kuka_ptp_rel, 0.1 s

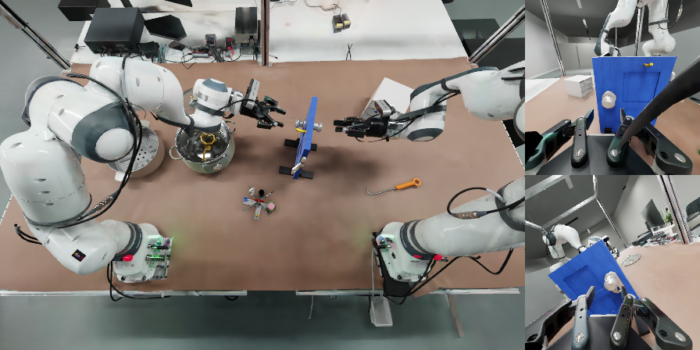R joints 7 12 -8 -148 95 97 -129, 426 -273 208, 14 98 -11, 85 -18 -50, 54. L joints -37 34 0 -104 -97 119 136, 463 -56 205, -20 -94 -28, -98 21 0, 56. Camera -51 22 935, 35 1 -94, 0 -100 -1

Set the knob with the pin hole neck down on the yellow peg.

R: PTP_REL {A1 -0.03, A2 0.05, A3 0.04, A4 0.06, A5 -0.02, A6 0.01, A7 0.01}
R: GRIP(53.9)
L: GRIP(56.2)
